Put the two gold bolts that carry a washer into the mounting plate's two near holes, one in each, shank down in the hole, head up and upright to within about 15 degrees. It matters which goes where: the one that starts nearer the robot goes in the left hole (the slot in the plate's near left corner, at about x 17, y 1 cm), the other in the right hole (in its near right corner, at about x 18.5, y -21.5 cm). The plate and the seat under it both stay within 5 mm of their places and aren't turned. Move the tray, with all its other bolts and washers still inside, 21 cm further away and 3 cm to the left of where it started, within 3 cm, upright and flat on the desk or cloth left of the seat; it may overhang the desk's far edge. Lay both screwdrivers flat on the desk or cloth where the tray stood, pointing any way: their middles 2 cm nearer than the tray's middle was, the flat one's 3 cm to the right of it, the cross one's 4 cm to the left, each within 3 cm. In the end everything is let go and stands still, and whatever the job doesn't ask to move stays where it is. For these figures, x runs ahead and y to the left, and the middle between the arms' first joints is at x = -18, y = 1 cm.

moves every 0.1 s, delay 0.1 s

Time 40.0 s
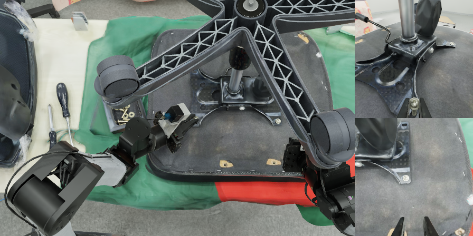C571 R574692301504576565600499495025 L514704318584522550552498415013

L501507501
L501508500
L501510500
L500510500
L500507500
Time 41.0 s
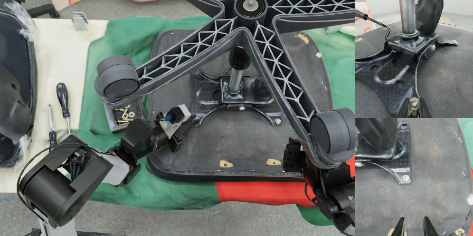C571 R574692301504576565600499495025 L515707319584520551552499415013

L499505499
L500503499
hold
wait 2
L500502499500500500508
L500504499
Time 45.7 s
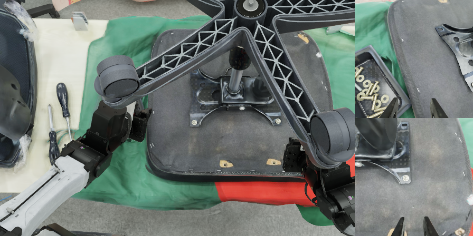C571 R574692301504576565600499495025 L479700324539562569591485462040

L457518505482472509500
L458523505481472509500
L459528504480472509500
L469524501485479508500
L472522500487480508500
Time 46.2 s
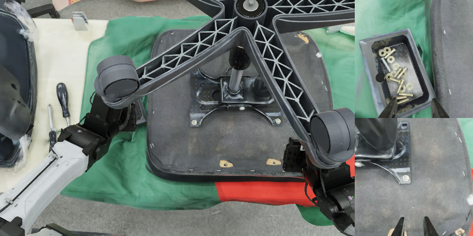C571 R574692301504576565600499495025 L466704327513577562599487496042

L474520499488481507500
L475518502488481507500
L478514502491485506500
L480513500492487506500
L481513500492488506500
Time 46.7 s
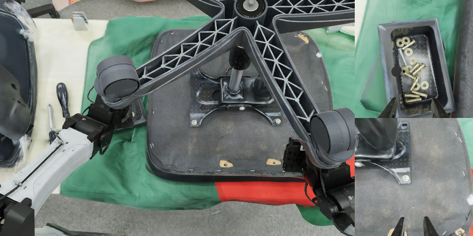C571 R574692301504576565600499495025 L461709327500584554599491513042

L481513501492488507500
L481513501492488507500
L481512500492488507500
L481512500492488506500
L483511500493490506500
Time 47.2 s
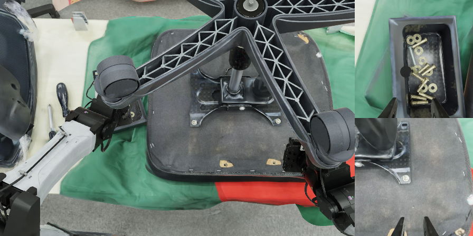C571 R574692301504576565600499495025 L458712327494587549597494522042

L485509499495492506500
L487507498496494506500
L488506498496495505500
L489506499496495505500
L490506499496495505500
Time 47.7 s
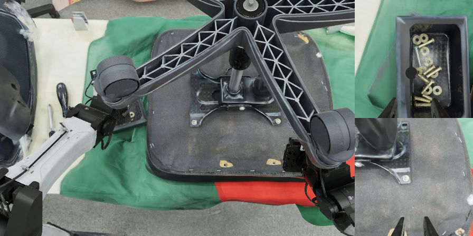C571 R574692301504576565600499495025 L456713327491588546596496527042

L491505499497496504500
L493504498498498503500
L496501499
hold
hold
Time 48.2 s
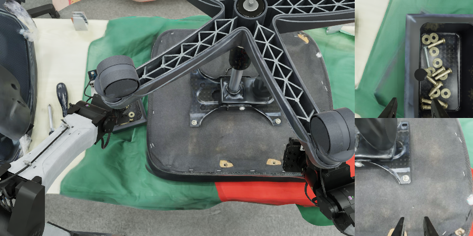C571 R574692301504576565600499495025 L454714327486589543595500530042

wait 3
L500506502
L499511503
L499511503
L499513503
L499513502
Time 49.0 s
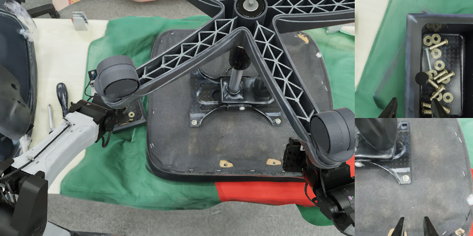C571 R574692301504576565600499495025 L453716328485589543595501531042

L499514501
L498515500
L499515499
L499514499
L499513499
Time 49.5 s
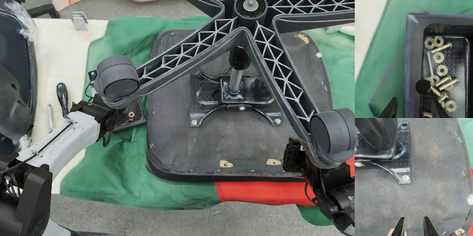C571 R574692301504576565600499495025 L453719329485589543595501532042

L500510499
L500507498
L501506497
L500506496
L500506496
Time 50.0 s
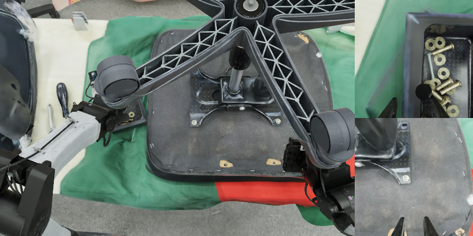C571 R574692301504576565600499495025 L453721330485589544595500532042

L500505496
L501503498
L502501500
hold
hold
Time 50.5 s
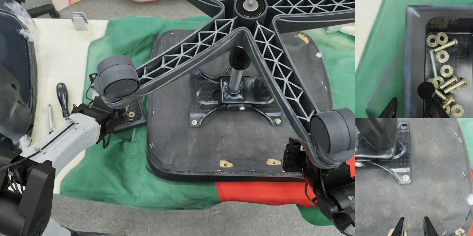C571 R574692301504576565600499495025 L452722329485589543595501530042

hold
hold
hold
L500500499500499500492
L500500499500499500492
L500500500500499500484
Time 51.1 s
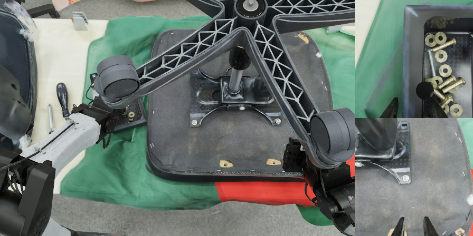C571 R574692301504576565600499495025 L453722329486589543595500530037

L500500499500499500484
L500500499500499500484
L500500500500499500486
L500500500500499500486
L500500500500499500492
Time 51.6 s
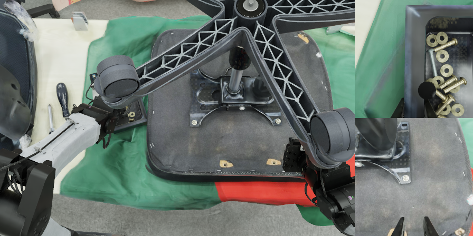C571 R574692301504576565600499495025 L453722329486589543595501530022

L500500500500499500492
L500488503500499500492
L499476506
L498466518500501500490
L498457532502503500490
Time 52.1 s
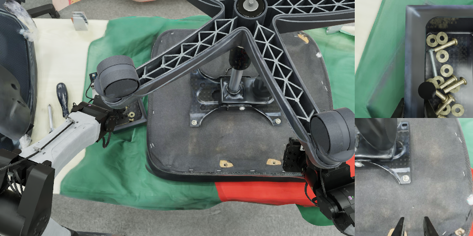C571 R574692301504576565600499495025 L452721329485590541595502531022

L498461547504505499490
L498473551503508500490
L498486547501510500490
L499491545500512500490
L500488547501512500490
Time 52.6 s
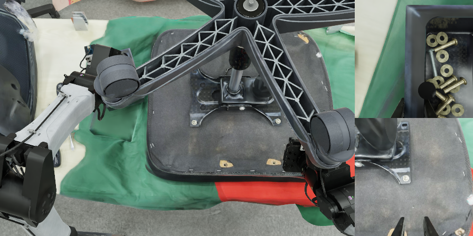C571 R574692301504576565600499495025 L450713345486590541596502528022

L502483551503512499490
L502481553505512499490
L501482552505512499490
L500483551504512499490
L500486551503512499490
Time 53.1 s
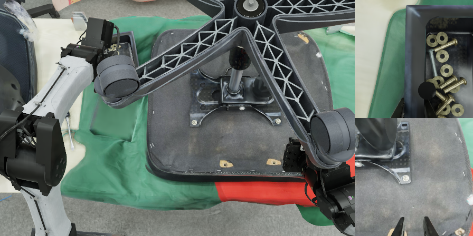C571 R574692301504576565600499495025 L448712362491590542598502519022

L500487550503512499490
L500489542503511499490
L501497533503510499490
L501503525502508499490
L502505521503507499490
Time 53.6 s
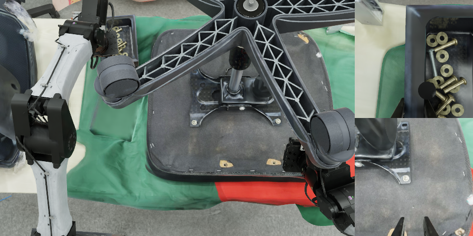C571 R574692301504576565600499495025 L446714378494590542599502510022

L502504518504506499490
L502500516505505498490
L502495518507504498490
L503496517507503498490
L503498517506503499490
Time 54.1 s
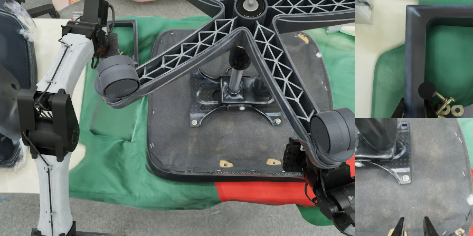C571 R574692301504576565600499495025 L446720380496591540600502507022

L502500515506503499490
L502502514505503499490
L501504512504503499490
L501503510503503499490
L501502508503503499490
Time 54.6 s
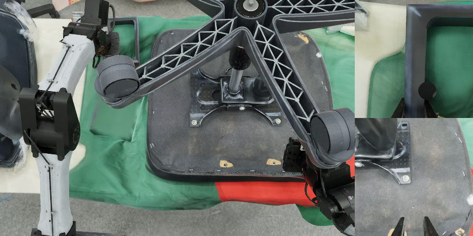C571 R574692301504576565600499495025 L447721383497590543600500507022

L500501507502503500490
L500501506502503500490
L500501506502503500490
L500501506502503500490
L500501505
L500500504
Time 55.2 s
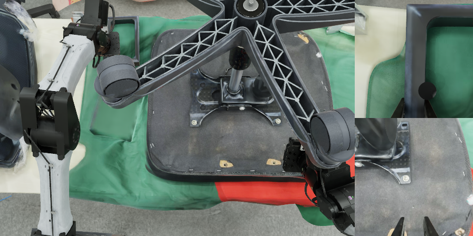C571 R574692301504576565600499495025 L447722384498590544600500506022

L500500503
L500500503
L500500502
hold
hold
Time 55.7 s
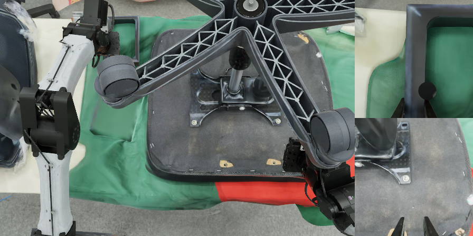C571 R574692301504576565600499495025 L447722384498590545600500504022

L500500501500499500521
L500500501500499500521
L500500501500499500515
L500497499
L500495499
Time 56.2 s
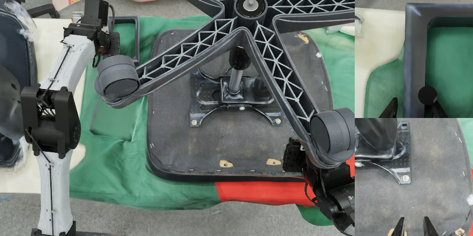C571 R574692301504576565600499495025 L447723385498589545600500504041

L500495499
L500483494
L500470489
L496453480
L494435473500498500500
L485439466500497499500
L476455461498495499500
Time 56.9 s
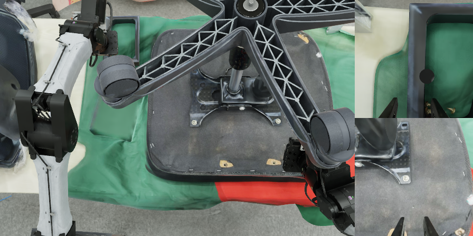C571 R574692301504576565600499495025 L446715381498590544600500504041

L468479455494494499500
L475495465493495499500
L478499465494496499507
L480495464495496498507
L477490459496496498500
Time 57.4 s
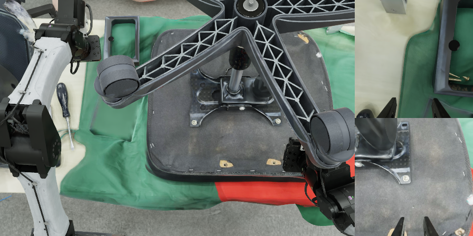C571 R574692301504576565600499495025 L436709368495592538599501511045

L480482471499496498500
L479487471499496498500
L480496469497496498500
L479505462494496498500
L483502471496497498500
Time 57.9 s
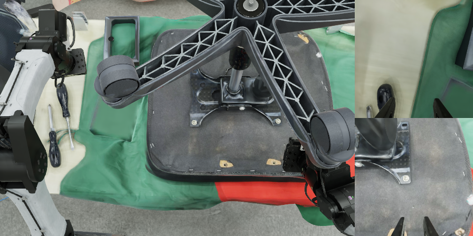C571 R574692301504576565600499495025 L426709356493595532598501518047

L487501476497497498500
L491500480498498498500
L492501480
L493501482499499498500
L494499485500499499500
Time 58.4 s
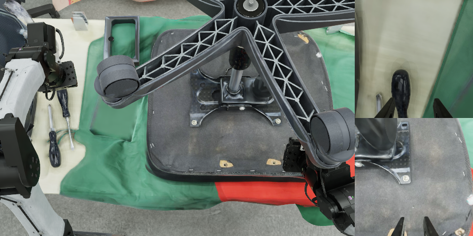C571 R574692301504576565600499495025 L420714348492597525597501524047

L496496489501499499500
L498496489501500499500
L498495489500500499500
L497495489
L497496489500500499500
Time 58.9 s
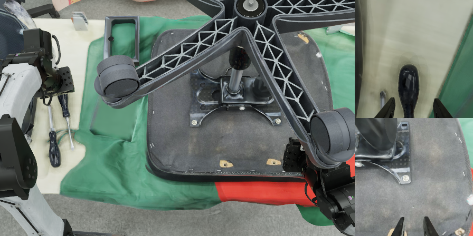C571 R574692301504576565600499495025 L417717345492597523597502526047

L498496489
L500494491
L502492493
L503491493
L503491493
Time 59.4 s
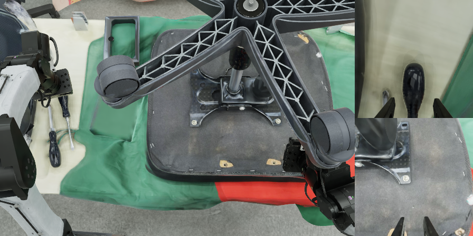C571 R574692301504576565600499495025 L416718344492597522596502527047

L502492495
L501496497
L501501497
L501503497
L500502498
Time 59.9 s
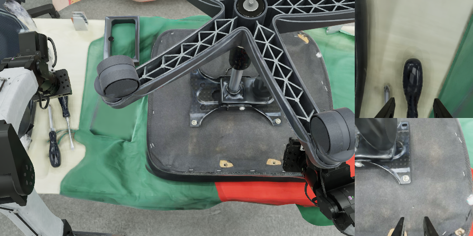C571 R574692301504576565600499495025 L417715343493597524597501526047

L500502498
L500502498
L500502499
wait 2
L499506500
L499511501
L498517502
L498521504500499500500
L498522506
L498520506
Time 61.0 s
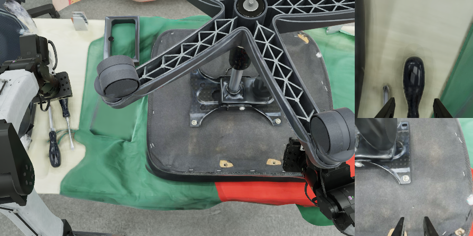C571 R574692301504576565600499495025 L416717342493597524597501526047

L498520506
L498519505
L499520505
L499521504
L499521504
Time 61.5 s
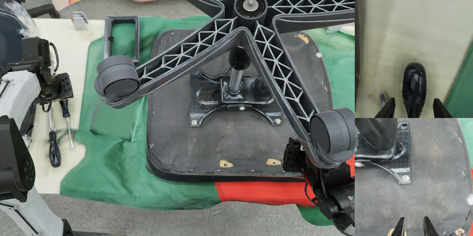C571 R574692301504576565600499495025 L416721343493597524596501526047

L499519504
L499516503
L499513503
L499512502
L500512502
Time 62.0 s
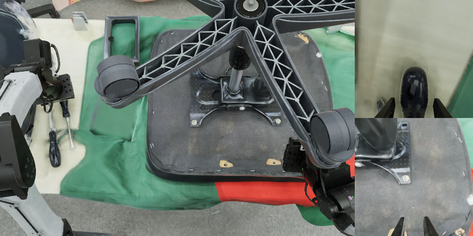C571 R574692301504576565600499495025 L416723343493597524596501527047

L500512502
L500511501
L500506501
hold
hold
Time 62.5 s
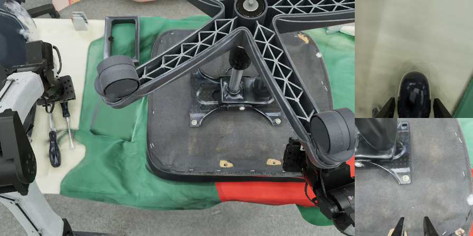C571 R574692301504576565600499495025 L416726344493597523596501527047

hold
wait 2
L500500500500500500494
L500500500500500500494
L500500500500500500488
L500500500500500500488
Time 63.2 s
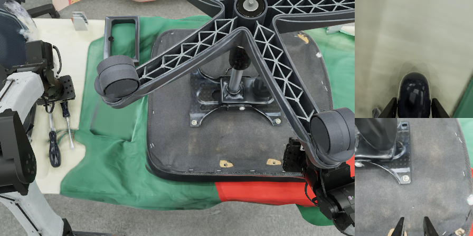C571 R574692301504576565600499495025 L416726344493597523596501527040

L500500500500500500488
L500500500500500500488
L500500500500500500488
L500500500500500500494
L500500500500500500494
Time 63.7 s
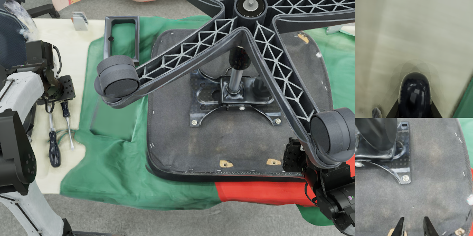C571 R574692301504576565600499495025 L416726344493597523596501527030

L503488500500500500494
L505476500500500500504
L514462501
L523449504501502500500
L536453505502505500500
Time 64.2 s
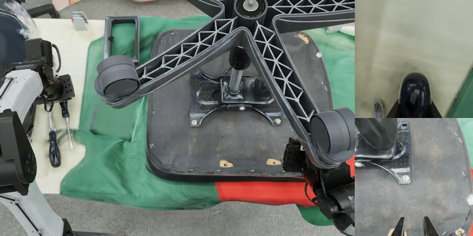C571 R574692301504576565600499495025 L416724343493598521596501527030

L546461504503507500500
L546471500502507500500
L544477501502507500500
L543478503503507500500
L543479506504507500500
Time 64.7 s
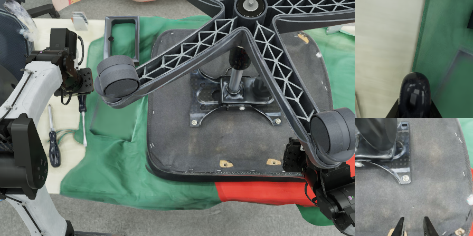C571 R574692301504576565600499495025 L433717345497598521599500515030

L545482506503507500500
L546484506502507500500
L545488505501507501500
L545495503500507501500
L544500501500507502500
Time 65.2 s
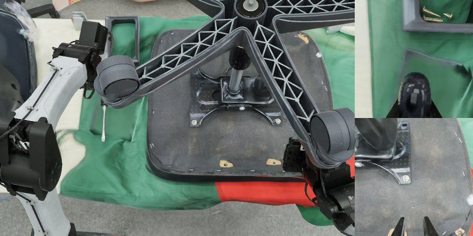C571 R574692301504575565600499495025 L452713348501597524600499503030

L537500501500505502500
L530506503501504502500
L523511504
L517513504501501502500
L513513506
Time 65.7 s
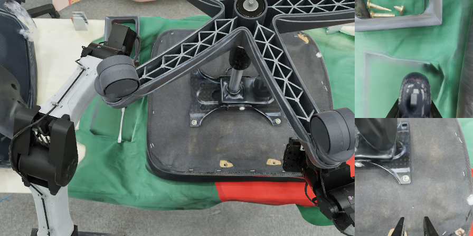C571 R574692301504575565600499495025 L465717348502598522600499494030

L509511506503500501500
L507508507504499501500
L506507505504499501500
L505509502
L505510500
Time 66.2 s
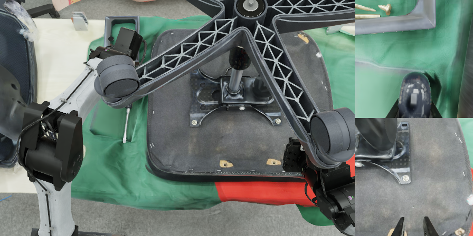C571 R574692301504575565600499495025 L467722349503597523600499494030

L505510501
L505510501
L504507501
L503505500
L503502500
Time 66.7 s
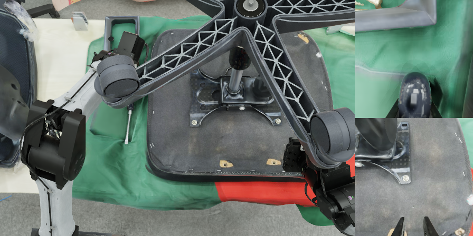C571 R574692301504575565600499495025 L468726350503597523600499494030

L503501500
L502501500
L502501499
L502501499
hold
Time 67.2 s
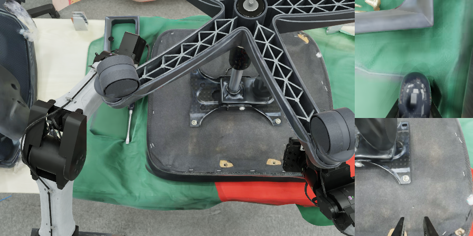C571 R574692301504575565600499495025 L469726350502597524600500494030

hold
hold
hold
L499500500499500500518
L500500500499500500518
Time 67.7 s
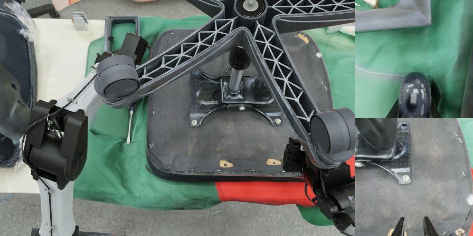C571 R574692301504575565600499495025 L469726350501597524600500494032

L500500500499500500512
hold
hold
L500497500
L500484498
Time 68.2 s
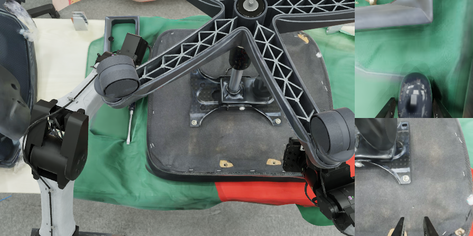C571 R574692301504575565600499495025 L469727349501597524600501494046

L499471496
L498452491
L496435487
L486439478503498500500
L477450472505497501500
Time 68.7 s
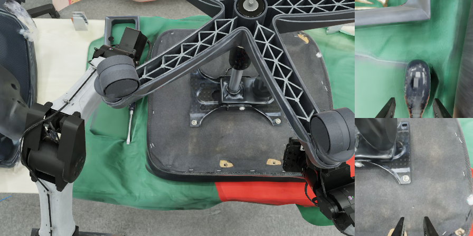C571 R574692301504575565600499495025 L468718347500598521600501495046

L469468466503496502500
L465485463501495503500
L462492467502494504500
L460493469503494504500
L470489480506495502500
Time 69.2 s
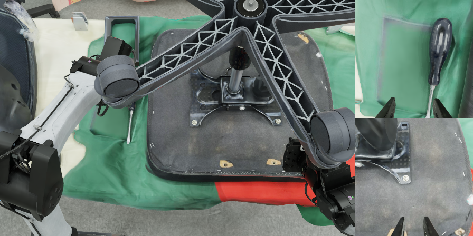C571 R574692301504575565600499495025 L458710333495598520600505498046

L471487483507495502500
L470488481507496502500
L465491475506495503500
L471491480506496503500
L471491481506497503500
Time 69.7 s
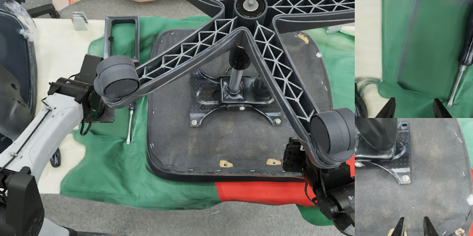C571 R574692301504575565600499495025 L447709322490597522599509506046

L470492479506498503500
L465494473505497504500
L471493479505498503500
L472496480506498504500
L470502478505497505500
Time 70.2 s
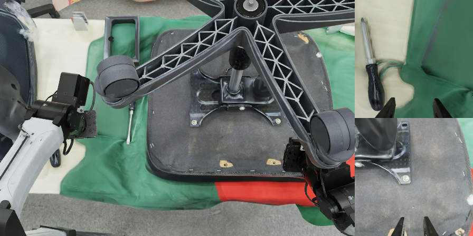C571 R574692301504575565600499495025 L436708312486596524599511512046

L467505473504496505500
L473502480505497505500
L477503486505498504500
L481505489505499504500
L481507489505498504500
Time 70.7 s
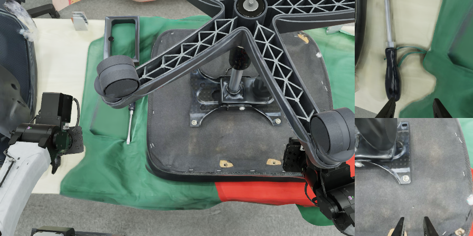C571 R574692301504575565600499495025 L427710303481595524597515518046

L484506490505499504500
L486503494505499504500
L488502496505499503500
L489501497505499503500
L490501496504499503500
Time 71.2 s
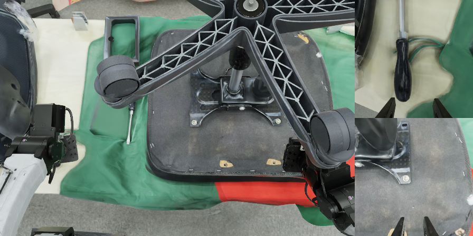C571 R574692301504575565600499495025 L422714298477594524596518522046

L491501496504500503500
L490501496504500503500
L491501496504500503500
L493499498504500502500
L495498500504500502500
